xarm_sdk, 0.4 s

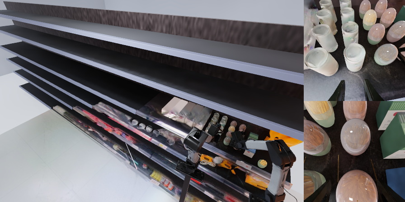R 389 -33 47, 70 -8 -71, -12 -99 0, 72. L 341 151 105, 79 -20 -59, -24 -97 1, 31. Camera -677 205 1094, 71 39 -59, 48 -88 0
right.set_servo_cartesian([388.6, -33.2, 46.5, -179.9, -45.0, -6.8])
right.set_gripper_position(664)
left.set_servo_cartesian([341.5, 151.0, 104.7, 179.0, -54.2, -13.1])
left.set_gripper_position(289)

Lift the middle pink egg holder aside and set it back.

right.set_servo_cartesian([385.0, -36.3, 41.1, -180.2, -45.0, -6.6])
right.set_gripper_position(601)
left.set_servo_cartesian([341.4, 150.9, 104.9, 179.0, -54.2, -13.3])
left.set_gripper_position(278)
